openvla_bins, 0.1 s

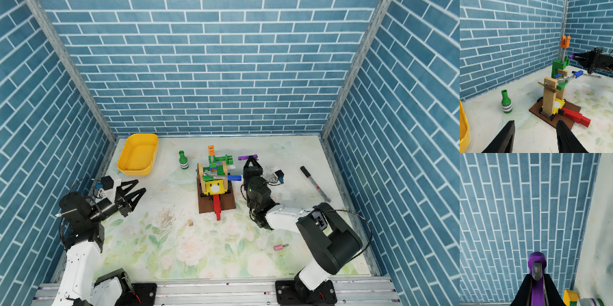R 81 26 877, -2 -77 63, 0 63 77, 13. L -306 114 761, 69 -51 51, 72 52 -46, 44. Camera 914, 0 -64 -77

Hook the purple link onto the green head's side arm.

126 128 128 128 128 128 0 128 128 128 128 128 128 125
